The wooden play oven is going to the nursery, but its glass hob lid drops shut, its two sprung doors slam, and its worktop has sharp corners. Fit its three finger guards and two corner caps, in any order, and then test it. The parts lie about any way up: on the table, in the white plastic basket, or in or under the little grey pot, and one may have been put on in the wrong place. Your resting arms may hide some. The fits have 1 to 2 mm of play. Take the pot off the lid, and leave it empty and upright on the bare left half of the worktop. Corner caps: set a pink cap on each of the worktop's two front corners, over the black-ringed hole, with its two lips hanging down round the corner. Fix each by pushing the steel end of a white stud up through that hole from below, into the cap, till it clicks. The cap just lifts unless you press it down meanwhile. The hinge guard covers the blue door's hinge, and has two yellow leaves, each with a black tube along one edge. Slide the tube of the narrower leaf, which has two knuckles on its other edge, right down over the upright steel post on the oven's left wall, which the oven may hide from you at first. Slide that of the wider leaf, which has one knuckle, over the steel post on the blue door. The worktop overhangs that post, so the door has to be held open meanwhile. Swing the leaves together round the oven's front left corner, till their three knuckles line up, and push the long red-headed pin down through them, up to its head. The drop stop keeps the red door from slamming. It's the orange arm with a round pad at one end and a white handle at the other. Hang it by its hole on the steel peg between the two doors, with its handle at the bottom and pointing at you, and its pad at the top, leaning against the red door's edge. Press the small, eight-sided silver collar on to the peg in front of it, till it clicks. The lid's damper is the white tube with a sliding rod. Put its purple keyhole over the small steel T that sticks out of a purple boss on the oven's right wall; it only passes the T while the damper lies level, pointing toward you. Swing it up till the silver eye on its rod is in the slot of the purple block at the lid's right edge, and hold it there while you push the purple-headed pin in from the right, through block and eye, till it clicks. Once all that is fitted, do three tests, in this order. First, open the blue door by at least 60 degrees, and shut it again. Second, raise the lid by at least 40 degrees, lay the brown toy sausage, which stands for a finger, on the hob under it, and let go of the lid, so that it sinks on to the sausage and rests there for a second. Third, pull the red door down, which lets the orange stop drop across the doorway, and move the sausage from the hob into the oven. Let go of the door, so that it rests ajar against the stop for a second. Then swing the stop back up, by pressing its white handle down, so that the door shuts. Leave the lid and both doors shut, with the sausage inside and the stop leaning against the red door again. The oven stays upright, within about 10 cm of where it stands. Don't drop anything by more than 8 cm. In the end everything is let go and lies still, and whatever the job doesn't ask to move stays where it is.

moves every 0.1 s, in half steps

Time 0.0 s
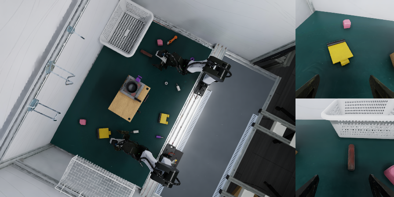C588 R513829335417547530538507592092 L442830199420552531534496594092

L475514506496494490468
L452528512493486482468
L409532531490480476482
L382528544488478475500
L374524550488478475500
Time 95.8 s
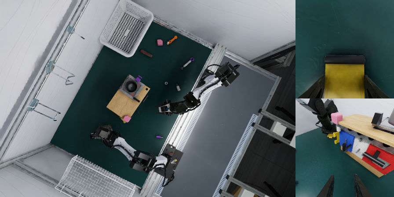C588 R513805245408536485484499599036 L419843203450586497494501600070

L504458499
L500458500
L497460500
L496460501
L496460501
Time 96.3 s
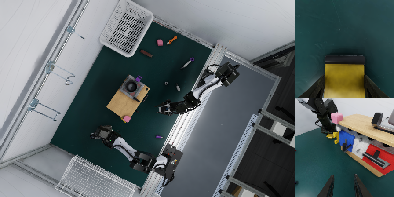C588 R513805245408536485484499599036 L421842202452588496495502600070

L493460502503498506490
L490464504503498508490
L487476504504498507490
L492490503
L496500501
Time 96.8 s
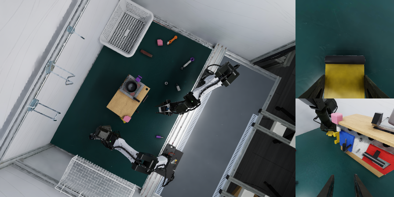C588 R513805245408536485484499599036 L420837203450587497495500600070

L497504500
L497504500
hold
L497504500
hold
L500504500
L500504500
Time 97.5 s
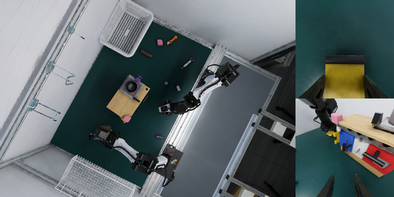C588 R513805245408536485484499599036 L419837203449586497494500600070

L501506499
L501506499
L523488511496510493490
L543470522493518487490
L562434546491530486490
L570394565494538489490
L572366584497544494490
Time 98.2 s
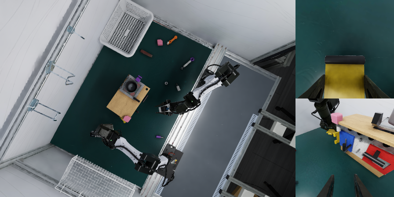C588 R513805245408536485484499599036 L424832207454589499502502600070

L575364584497546494490
L579380579496548493490
L585396579493550490490
L592408583491552489490
L595410589490556490490
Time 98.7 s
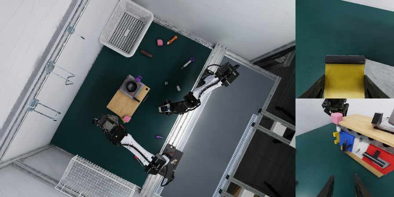C588 R513805245408536485484499599036 L435803228453587515532500595070

L591410596494556494490
L584416603496556499490
L555466578496540499490
L535514559497526497490
L520558519491514492490
